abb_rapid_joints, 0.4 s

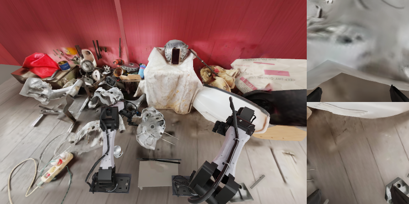R joints -40 70 68 -62 -4 -8, 227 -399 312, 39 -23 -89, -50 -86 0, 91. L joints 3 152 115 -57 43 108, 479 139 52, -1 -68 -73, -97 18 -14, 92. Camera -124 -36 943, 68 5 -74, 4 -100 -3
T_ROB_R: MoveAbsJ [-39.6,69.9,68.2,-62.0,-4.0,-8.0], vmax, fine, tool0;
T_ROB_R: g_MoveTo 91.2;
T_ROB_L: MoveAbsJ [2.8,152.5,115.1,-56.9,43.1,107.8], vmax, fine, tool0;
T_ROB_L: g_MoveTo 91.8;

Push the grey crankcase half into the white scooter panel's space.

T_ROB_R: g_MoveTo 91.4;
T_ROB_L: MoveAbsJ [-1.0,150.6,111.1,-52.8,43.4,103.1], vmax, fine, tool0;
